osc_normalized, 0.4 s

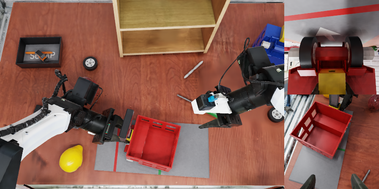R 231 -137 181, -12 70 -70, 98 18 1, 50. L 201 62 83, -23 -83 -52, 96 -26 0, 30. Camera 22 22 855, 37 0 -93, 0 -100 0

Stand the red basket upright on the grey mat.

[0.000, 0.000, 0.000, 0.000, 0.000, 0.000, -0.08, 0.000, -0.001, 0.001, 0.003, 0.004, 0.007, 1.00]
